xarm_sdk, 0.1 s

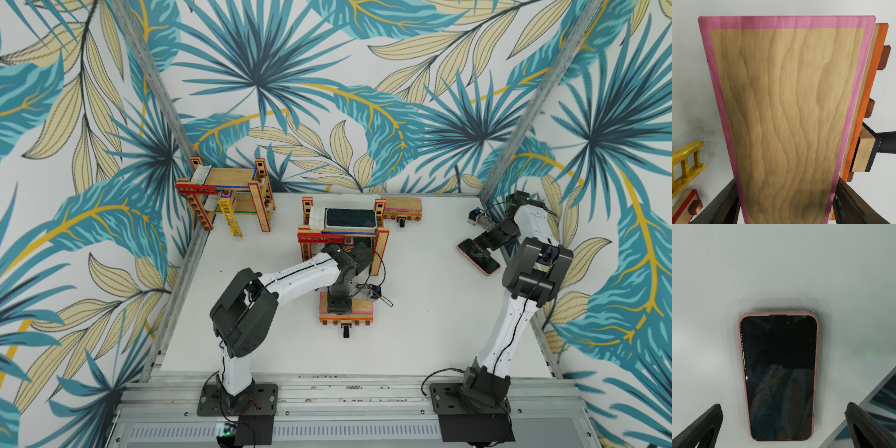R 452 -473 59, 15 9 -98, 54 -84 0, 93. L 243 35 74, 4 -5 -100, -100 2 -5, 63. Camera -114 65 896, 62 -2 -78, -1 -100 2
right.set_servo_cartesian([451.9, -473.3, 59.0, 179.8, -10.2, 32.9])
right.set_gripper_position(845)
left.set_servo_cartesian([243.2, 35.3, 74.4, -177.4, -2.9, -91.5])
left.set_gripper_position(577)

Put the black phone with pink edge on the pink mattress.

right.set_servo_cartesian([449.8, -471.4, 55.8, 180.7, -10.1, 32.6])
right.set_gripper_position(850)
left.set_servo_cartesian([231.8, 46.4, 69.4, -180.1, -0.2, -91.7])
left.set_gripper_position(204)
